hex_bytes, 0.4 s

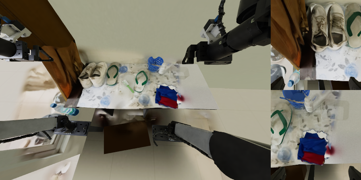R 256 236 268, 2 89 46, 100 0 -5, 93. L -458 230 304, 1 87 49, 100 0 -2, 93. Camera 553, -2 87 49, 100 3 0

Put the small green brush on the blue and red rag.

7B76929098137B579382C800800800800800800000
